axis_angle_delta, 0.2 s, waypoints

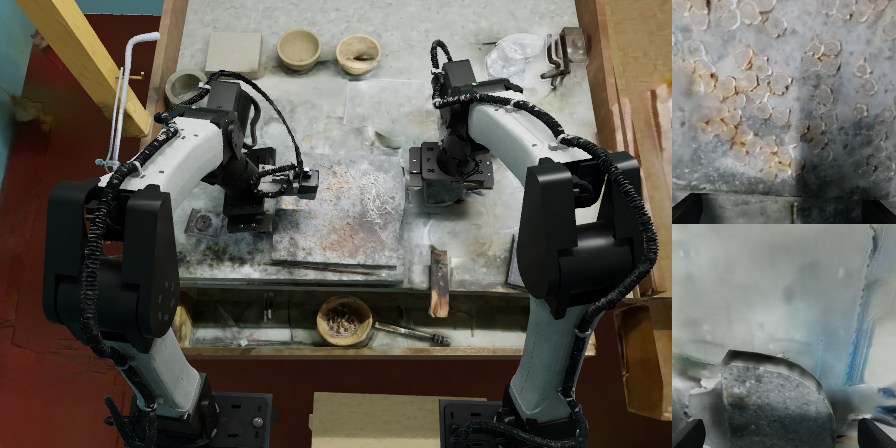R 393 -145 20, 0 1 -100, 0 -100 -1, 87. L 338 153 39, 0 -27 -96, -100 -1 0, 91. Camera 20 26 804, 35 2 -94, 3 -100 0

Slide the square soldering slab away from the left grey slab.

right position: -0.5 0.0 2.6; rotation: -0.48 0.88 0.00 1.1; gripper: 8.7
left position: 0.0 0.0 0.0; rotation: -0.66 0.06 -0.74 0.2; gripper: 9.2
